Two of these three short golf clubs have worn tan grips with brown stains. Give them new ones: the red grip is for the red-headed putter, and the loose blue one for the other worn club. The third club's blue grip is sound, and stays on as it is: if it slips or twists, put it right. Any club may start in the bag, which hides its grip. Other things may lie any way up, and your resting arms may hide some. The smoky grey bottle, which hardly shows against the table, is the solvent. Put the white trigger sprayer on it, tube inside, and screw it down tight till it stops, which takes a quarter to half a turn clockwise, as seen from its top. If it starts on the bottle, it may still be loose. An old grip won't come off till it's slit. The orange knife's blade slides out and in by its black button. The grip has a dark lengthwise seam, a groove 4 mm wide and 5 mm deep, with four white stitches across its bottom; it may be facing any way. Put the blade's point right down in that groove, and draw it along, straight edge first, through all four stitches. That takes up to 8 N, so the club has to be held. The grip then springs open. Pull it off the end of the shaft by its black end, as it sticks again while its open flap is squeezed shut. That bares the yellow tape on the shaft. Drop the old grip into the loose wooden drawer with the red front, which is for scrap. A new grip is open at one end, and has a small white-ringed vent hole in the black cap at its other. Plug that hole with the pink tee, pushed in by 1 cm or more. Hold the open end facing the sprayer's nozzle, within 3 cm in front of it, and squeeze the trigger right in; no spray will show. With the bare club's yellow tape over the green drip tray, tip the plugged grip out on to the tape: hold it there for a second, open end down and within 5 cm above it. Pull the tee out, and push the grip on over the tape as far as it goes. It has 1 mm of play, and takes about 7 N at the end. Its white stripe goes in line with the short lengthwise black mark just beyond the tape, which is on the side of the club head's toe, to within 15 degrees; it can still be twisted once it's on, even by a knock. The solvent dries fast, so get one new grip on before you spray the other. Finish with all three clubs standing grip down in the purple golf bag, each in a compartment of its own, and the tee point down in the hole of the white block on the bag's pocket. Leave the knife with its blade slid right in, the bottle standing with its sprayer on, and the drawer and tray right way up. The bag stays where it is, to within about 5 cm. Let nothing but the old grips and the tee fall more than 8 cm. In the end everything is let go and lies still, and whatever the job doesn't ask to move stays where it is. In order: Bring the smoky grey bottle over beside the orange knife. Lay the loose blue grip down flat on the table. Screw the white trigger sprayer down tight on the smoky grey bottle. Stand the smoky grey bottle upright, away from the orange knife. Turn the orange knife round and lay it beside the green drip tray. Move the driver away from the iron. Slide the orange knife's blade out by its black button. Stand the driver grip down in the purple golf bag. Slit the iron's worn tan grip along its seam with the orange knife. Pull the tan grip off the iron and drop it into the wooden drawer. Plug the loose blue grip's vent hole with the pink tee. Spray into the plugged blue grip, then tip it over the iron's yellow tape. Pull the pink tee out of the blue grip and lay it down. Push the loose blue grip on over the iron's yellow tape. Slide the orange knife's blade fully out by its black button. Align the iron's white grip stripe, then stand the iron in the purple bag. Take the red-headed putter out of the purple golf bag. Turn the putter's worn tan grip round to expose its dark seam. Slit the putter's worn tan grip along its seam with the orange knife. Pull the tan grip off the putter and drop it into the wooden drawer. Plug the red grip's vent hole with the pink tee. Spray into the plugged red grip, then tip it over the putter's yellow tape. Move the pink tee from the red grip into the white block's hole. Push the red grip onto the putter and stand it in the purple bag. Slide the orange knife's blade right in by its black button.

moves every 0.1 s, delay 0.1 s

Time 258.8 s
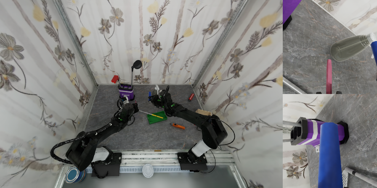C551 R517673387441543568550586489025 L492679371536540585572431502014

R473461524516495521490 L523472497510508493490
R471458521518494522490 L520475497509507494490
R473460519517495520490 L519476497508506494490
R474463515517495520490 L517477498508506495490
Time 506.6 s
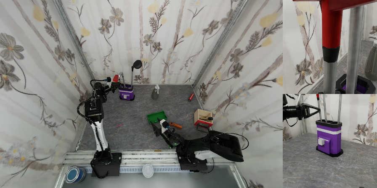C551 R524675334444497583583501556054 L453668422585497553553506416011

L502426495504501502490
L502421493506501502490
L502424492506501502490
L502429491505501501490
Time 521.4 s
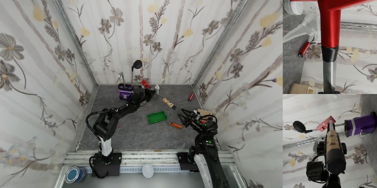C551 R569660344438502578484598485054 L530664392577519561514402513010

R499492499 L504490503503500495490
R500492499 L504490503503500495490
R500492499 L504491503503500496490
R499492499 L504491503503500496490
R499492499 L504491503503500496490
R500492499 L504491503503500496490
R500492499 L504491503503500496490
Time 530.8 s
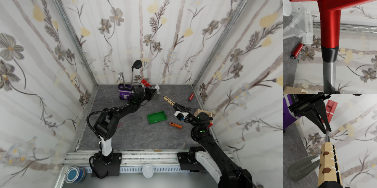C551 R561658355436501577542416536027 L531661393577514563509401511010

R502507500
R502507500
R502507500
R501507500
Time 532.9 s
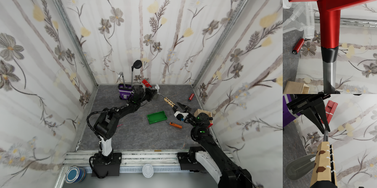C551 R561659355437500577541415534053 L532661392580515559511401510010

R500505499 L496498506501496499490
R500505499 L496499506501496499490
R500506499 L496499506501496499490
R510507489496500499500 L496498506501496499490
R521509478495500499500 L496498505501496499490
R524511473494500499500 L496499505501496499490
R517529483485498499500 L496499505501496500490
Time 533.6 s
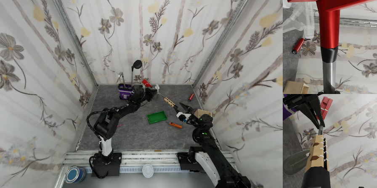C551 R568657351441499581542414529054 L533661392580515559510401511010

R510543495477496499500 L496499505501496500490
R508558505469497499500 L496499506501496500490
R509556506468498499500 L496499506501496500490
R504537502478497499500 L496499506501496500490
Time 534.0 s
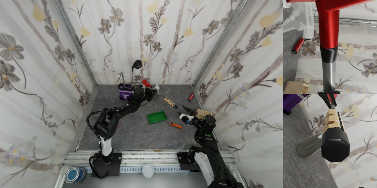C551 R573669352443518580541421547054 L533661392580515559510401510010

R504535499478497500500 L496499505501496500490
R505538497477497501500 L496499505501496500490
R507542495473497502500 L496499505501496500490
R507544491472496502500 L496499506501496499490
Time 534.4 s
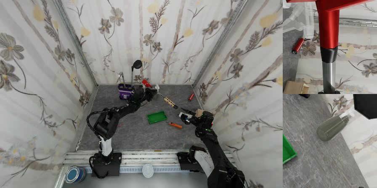C551 R577681355445536575540432562054 L533661392580515559511401510010

R504545486470495504491 L496499506501496499490
R502543481470495505491 L496499505501496499490
R500537477471494507494 L497499505501496499490
R499533475472494509500 L497499505501496499490
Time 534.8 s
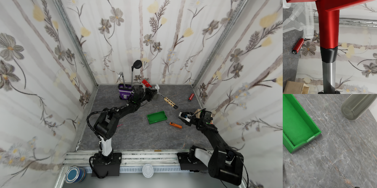C551 R581695353444556561540454579045 L533661392580515559511401510010

R496523477478495508500 L496499505501496499490
R493517476480495510500 L496499505501496499490
R492512477482495510500 L496499505501496499490
R494512478482496511500 L496499505501496499490
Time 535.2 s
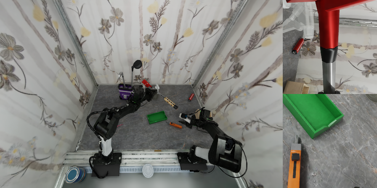C551 R583703349441565548540471587045 L533661392580515559511401510010

R492508481485497510500 L496499505501496499490
R491505481486497511500 L497499504501497499490
R491502482487497511500 L498500503
R492502483487498511500 L499501502
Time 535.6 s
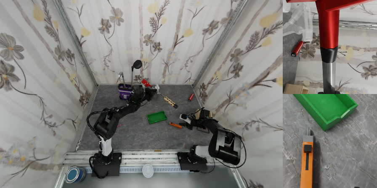C551 R583707346438568540539482591045 L532661393578514561510401509010

R491501482487498511500
R490499484490498511500 L499502501
R490498485489499511500 L500502500
R490498485489499511500 L500502500
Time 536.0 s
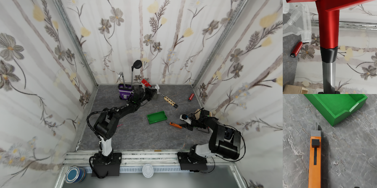C551 R584709344436569534538489592045 L532661393578513561510401509010

R490496487490499511500 L500502500
R490495488492500510500 L499502501
R490494489494500509500 L500502500
R490493490494500509500 L500502500
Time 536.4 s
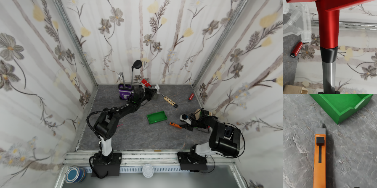C551 R584710343435569531537493593045 L532661393578513561510401509010

R490493490494500509500 L500502500
R490493490494500509500 L499502500
R490493491495500509500 L500502500
R491493491495501509500 L500502500
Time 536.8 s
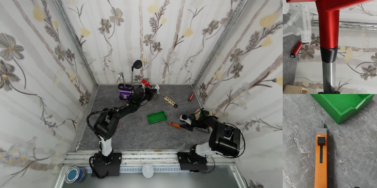C551 R584710343435569531537493593045 L532660393578513561510401509010

R491493491495501509500 L500503500
R491493491495501509500 L500502500
R490493491495500509500 L500502500
R490493491495500509500 L500503500
R490493491495500509500 L500503500
R479503496495501509500 L500503500
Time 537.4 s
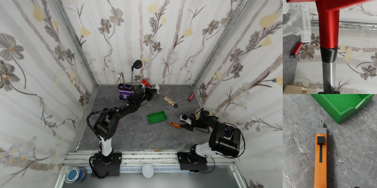C551 R584710343435569531537493593045 L532660393578513561510401509010

R470511500495501510500 L500503500
R469515501495502509500 L500503500
R473516503495503508500 L500503500
R479512507496504506500 L500503500
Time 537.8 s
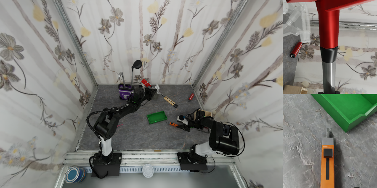C551 R577714344432567530536495593045 L532660393578513561510401509010

R480511506496503506500 L500503500
R482510504496503505500 L500503500
R486509501496503505500 L500502499
R488508499495503504500
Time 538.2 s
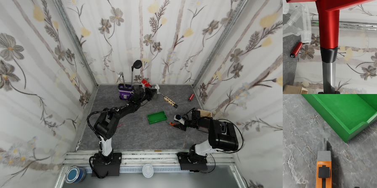C551 R572717347431566531537495593045 L532661393578513561510401509010

R489507498495503504500
R489508497495502504500
R490509495494502503500
R490510495494501503500
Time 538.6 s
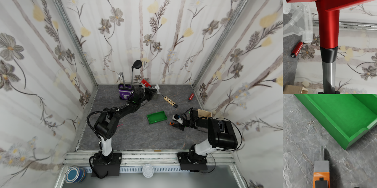C551 R570719348431565532538495592045 L532661393578513561510401510010

R491508494494501503500
R493507494494501502500
R495506492494501502500
R496505491494501502500
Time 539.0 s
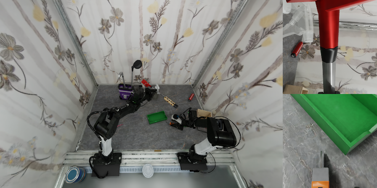C551 R568719349430564532538495592045 L532661393578514561510401510010

R497506491494501502500
R497506490494501502500
R497506490493501502500
R497506489493501502500
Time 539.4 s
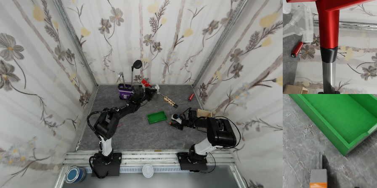C551 R568719349430564533538494592045 L532661393578514561510401510010

R497506490493501502500
R497506490493501502500
R497506490493501502500
R497506490493501502500
R497505490494501502500
R497505490494501501500
R497503492496500501500
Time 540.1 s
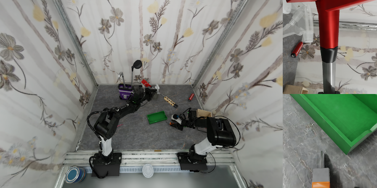C551 R568720348430564531539498592045 L532661393578514561510401510010

R498502495497500501500
R499501495
R499501495
R499501495
R499501495
R499501495
R499501496
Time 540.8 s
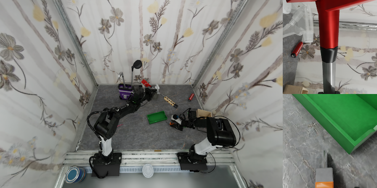C551 R568721348430564531539498592045 L532661393578514561510401510010

R499501497
R499500498
hold
hold
R499500499499500500460
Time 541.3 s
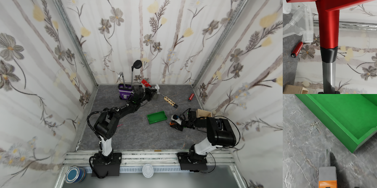C551 R568721347430565530539499592045 L532661393578514561510401510010

R499500499500500500460
R499500500500500500477
R499500500500500500484
R499500499500500500484
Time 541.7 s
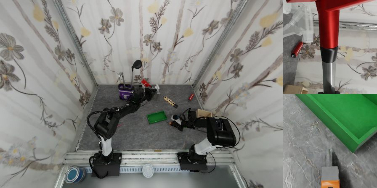C551 R568721347430565530539500592017 L532661393578514561510401510010

R499500499500500500484
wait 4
L497502512500495505490
L493504523501491510490
L491507530501488515490
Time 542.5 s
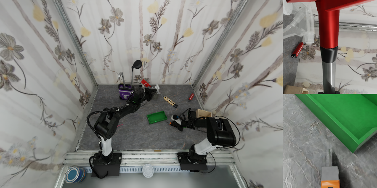C551 R567721347430564530539500592017 L531662394576516563512401511010

L491511532502487517490
L491527527501487519490
L491542521499487521490
L494553510499488520490
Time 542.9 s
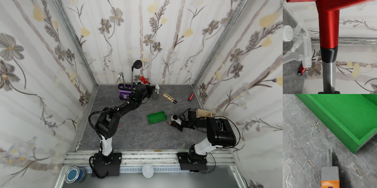C551 R567721347430564530539500592017 L528663402565523573523403509010

L496555502500489519490
L499544497501493515490
R501485501499500499490 L502544491501495512490
R500470501 L502541489503495510490
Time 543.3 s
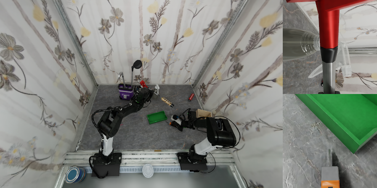C551 R567721346430565529539501592017 L527676400555533577537408513010

R500458503499500498490 L504540486503495509490
R500452503498500494490 L510538480503496509490
R500454497494501491490 L514534478504496507490
R500461492491502490490 L513528479504497506490
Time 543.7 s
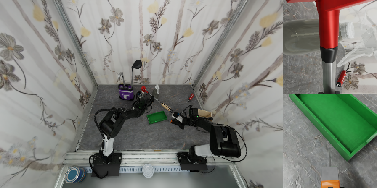C551 R567707347433568530538498592017 L529687392550536579543411513010

R503472489488504489490 L516526478503497505490
R505480488487505488490 L518523476503497504490
R506485489487505487490 L519521476502496503490
R506487493489505487490 L520522472501497503490
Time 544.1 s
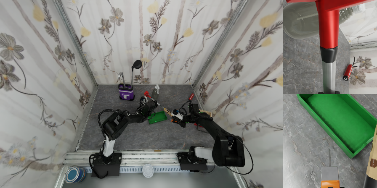C551 R566699344442578522540504592017 L536692383548535580546412511010

R507489496490506487490 L519522472500496502490
R508490498490506487490 L518522471500496502490
R509492500490507486490 L515525473500496502490
R509494502490507485490 L511526477500496502490
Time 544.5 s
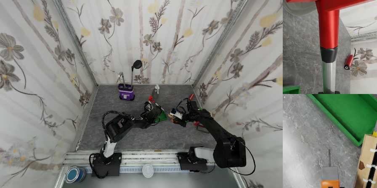C551 R567697342453587516544508589017 L544695372549535580547412510010

R508497502491506487490 L506525485500496502490
R509498503491507485490 L501526494500496502490
R510498504491507484490 L498525499500496501490
R509497506493506486490 L497524501500497501490
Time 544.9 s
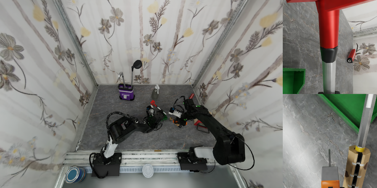C551 R568697341466594508549511586017 L546700367547534581547412510010

R510496506493506483490 L498520500500497502490
R511496505493507481490 L499515500
R511493506493507478490 L500511500
R513492507493508476490 L500511499
